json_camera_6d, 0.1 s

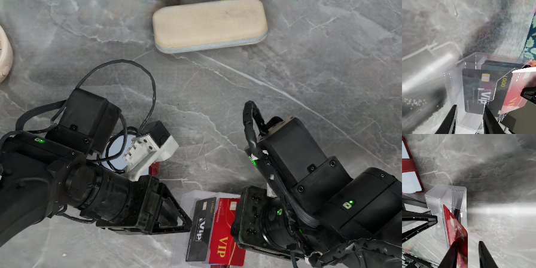R 58 122 676, -38 26 89, 91 29 31, 27. L -35 120 719, 74 41 53, 62 -13 -77, 32. Camera 752, 0 -35 -94
{"right": {"position": [0.058, 0.122, 0.676], "rotation": [0.181, -0.920, 0.349, 0.905, 0.294, 0.307], "gripper": 0.027}, "left": {"position": [-0.035, 0.120, 0.719], "rotation": [0.247, -0.903, 0.352, 0.625, -0.129, -0.770], "gripper": 0.032}}

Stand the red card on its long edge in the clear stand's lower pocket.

{"right": {"position": [0.060, 0.121, 0.675], "rotation": [0.189, -0.919, 0.346, 0.908, 0.298, 0.294], "gripper": 0.026}, "left": {"position": [-0.035, 0.121, 0.720], "rotation": [0.248, -0.901, 0.355, 0.628, -0.129, -0.767], "gripper": 0.032}}
